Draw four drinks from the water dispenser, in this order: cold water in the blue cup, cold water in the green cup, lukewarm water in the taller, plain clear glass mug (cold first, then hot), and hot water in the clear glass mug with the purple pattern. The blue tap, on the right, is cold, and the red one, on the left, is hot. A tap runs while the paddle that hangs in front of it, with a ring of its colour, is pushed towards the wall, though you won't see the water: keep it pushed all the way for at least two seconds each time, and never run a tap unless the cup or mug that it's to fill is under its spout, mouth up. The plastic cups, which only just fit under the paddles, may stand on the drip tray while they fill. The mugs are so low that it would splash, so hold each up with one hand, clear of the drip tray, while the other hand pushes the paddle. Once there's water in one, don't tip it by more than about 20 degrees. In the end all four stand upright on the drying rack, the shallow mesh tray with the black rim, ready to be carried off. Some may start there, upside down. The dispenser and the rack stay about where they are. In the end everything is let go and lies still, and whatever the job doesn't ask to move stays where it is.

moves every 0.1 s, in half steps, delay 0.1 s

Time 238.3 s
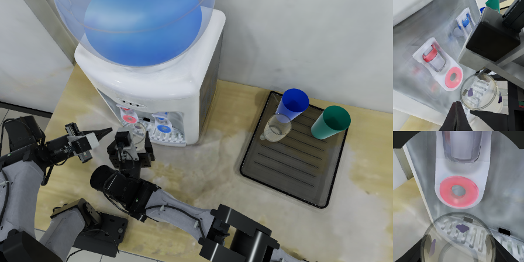C570 R462684315496530595600499505072 L445664313584523549532552421000

R499486534517496501490 L499492496505502495500
R501492525513496501490 L499492496503502495500
R502496520515496500490 L499494496500500494500
R501496518517496501490 L499494496498500494500
R500500515517496501490 L499494498500500494500
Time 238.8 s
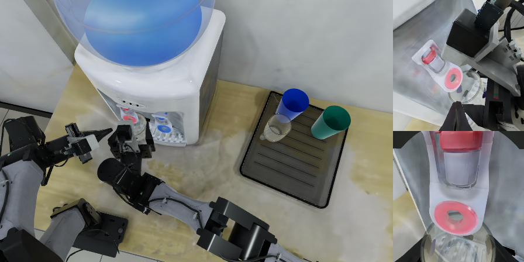C570 R462681321495521598600501505072 L445664313584523549531554422000

R504502515518496499490 L499494498500500494500
R506500515518496499490 L499494498500500494500
R505498511515496500490 L499492498500500494500
R505496509513496501490 L499494498500500494500
R502496506510496499490 L499494498
